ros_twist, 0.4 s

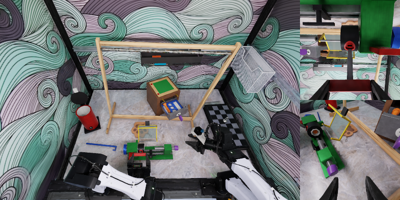R 213 -151 149, 46 78 -43, 86 -51 1, 40. L 120 119 156, 95 0 -32, -1 100 -1, 61. Camera -128 68 888, 65 0 -76, -1 -100 0

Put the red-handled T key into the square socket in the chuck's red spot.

right_twist: {linear: {x: 0.000, y: 0.000, z: 0.000}, angular: {x: 0.00, y: 0.00, z: 0.00}}
right_gripper: {position: 0.040}
left_twist: {linear: {x: 0.008, y: -0.005, z: -0.006}, angular: {x: 0.01, y: 0.11, z: 0.05}}
left_gripper: {position: 0.050}
